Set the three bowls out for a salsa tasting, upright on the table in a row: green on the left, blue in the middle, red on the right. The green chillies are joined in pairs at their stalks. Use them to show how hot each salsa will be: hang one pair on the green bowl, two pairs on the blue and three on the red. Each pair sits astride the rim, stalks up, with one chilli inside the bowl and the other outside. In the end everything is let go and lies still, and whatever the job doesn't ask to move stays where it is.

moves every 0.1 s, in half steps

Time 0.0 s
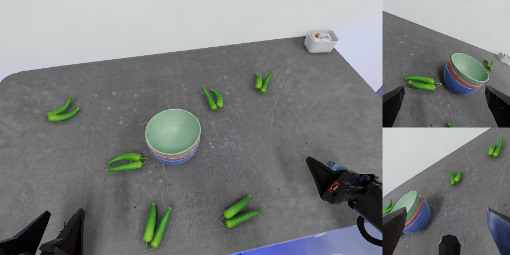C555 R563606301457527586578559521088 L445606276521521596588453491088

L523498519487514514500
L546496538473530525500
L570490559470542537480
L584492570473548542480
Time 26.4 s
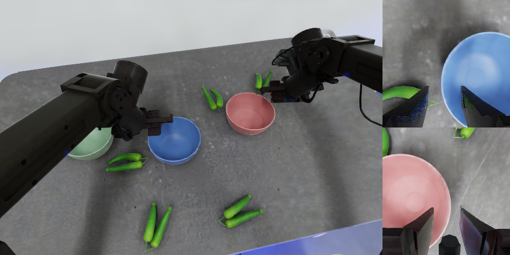C555 R561629360488594533598506518027 L470628334510593537599489501033

R462486413483434462507
R455496399483430462507
R452504391485432462513
R449510386485432462510
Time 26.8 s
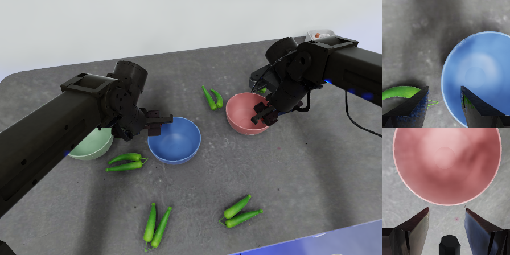C555 R551628341499598521581489558040 L470628334510593536599489501033

R448514384485432462515
R448516382485432462510
R448518382485434462512
R448518382485434460508
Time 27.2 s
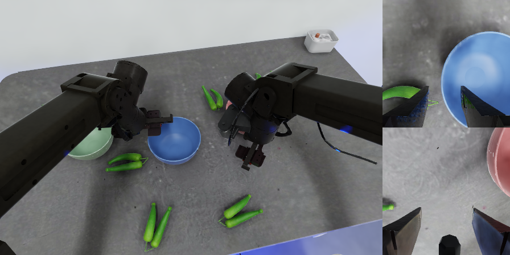C555 R540632319513598515544480588056 L470628334510593537599489501033

R450518382485434460507
R454520383485434460500
R459524388485436460500
R460526394485436460500
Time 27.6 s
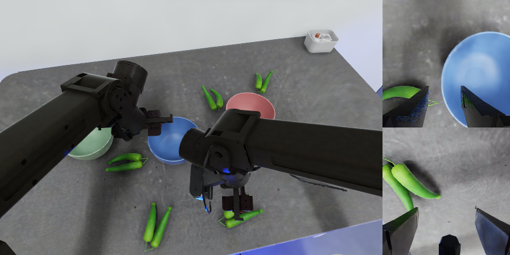C555 R529636297529594517499483599061 L470628334510593537599489501033

R468528406485436460500
R474528417485436462500
R488530447488444467500
R502530470489454471500
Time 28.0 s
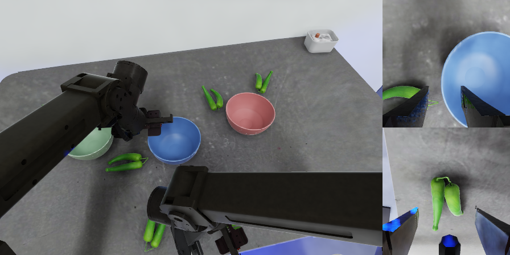C555 R523642284540589523460495591061 L470628334510593537599489501033

R508518489494474480500
R509506496498488489500
R508498500499496496500
R507498497
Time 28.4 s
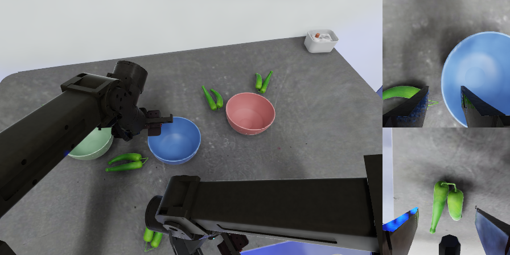C555 R523644283543587525453498588061 L470628334510593537599489501033

R507496497
R509496498
R507496497
R505498497
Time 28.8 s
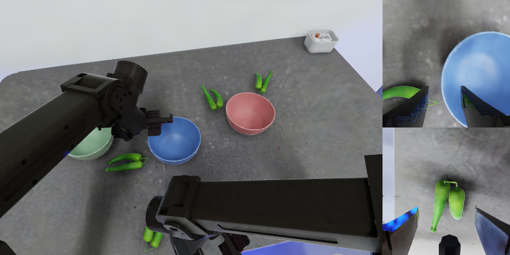C555 R524644283544587525452499588061 L470628334510593537599489501033

hold
hold
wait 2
R505514507500506500500 L499516504
R507528514500512500500 L501532506
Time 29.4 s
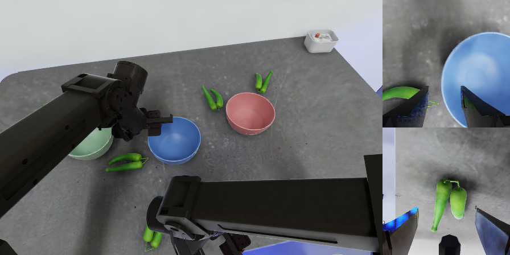C555 R525644284545586524453500588061 L470629334510593537599489501033

R509538516500512500500 L502542509
R508540512500510500500 L504542509
R507536505 L504534509
R505532505 L503530507
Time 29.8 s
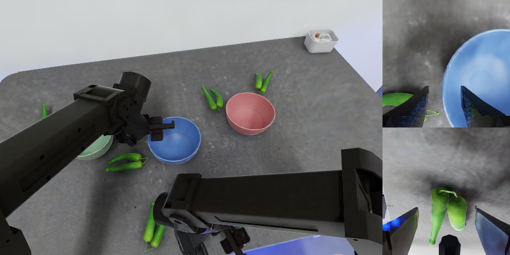C555 R527651285546586522457500590061 L471636336510593536599489501033

R505526505 L501524506
R503522505 L501520504
R501514504500500502496 L502512502500500500496
R500508502 L502506500
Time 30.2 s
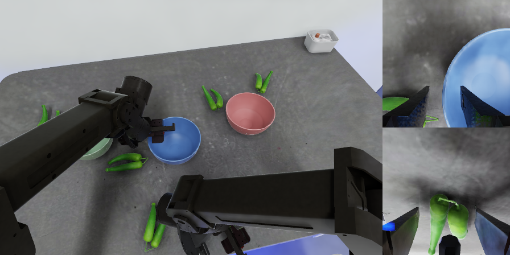C555 R528653286546586522457500591059 L471639336510593536599489501031

R500504502500500502460 L500502500500500500468
R500502502502502500460 L500500500502500500470
R498502502502502502460 L500502500500500500484
R498502502500502502460
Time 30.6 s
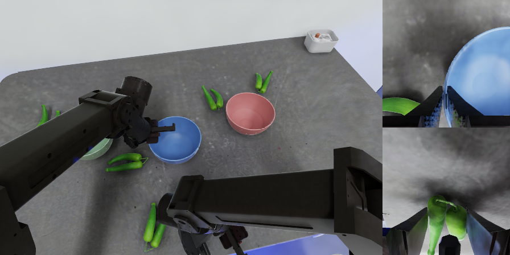C555 R528654286546586522457500590040 L471639336510593536599489501004

R498490502502502502460
R498476502502502502460 L500500500
R497456516505514515490 L500488500
R498446528511526527490 L500478500
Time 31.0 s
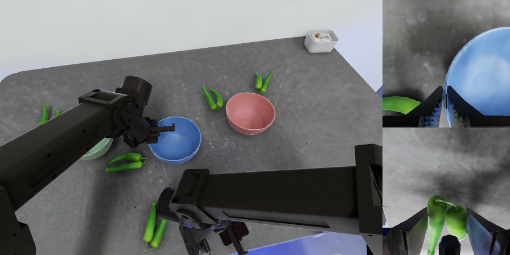C555 R527648288541589522462495592040 L471639336509593536599490501004

R498436561516540542490 L497468516
R496436581519546551490 L494464531
R492434604520550555490 L485474554
R488436614519550557490 L479488565
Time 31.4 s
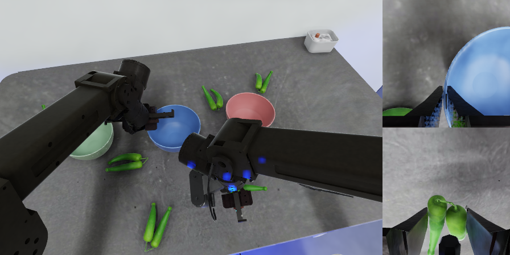C555 R528636304519595523494477597040 L470633344509592537599489502004

R484436621521548557490 L481504553
R483432625523548560490 L488510538
R481434627523548560490 L498506518
R483434629523550560490 L503500507
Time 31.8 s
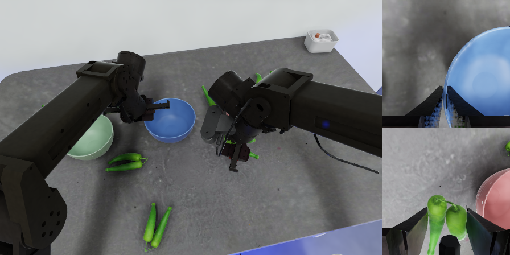C555 R527624327495594534534469589040 L467635351509593536599490502004

R481438629522550562490
R481442627522550562490 L502496502
R483456617522550562490
R482462611525550560490
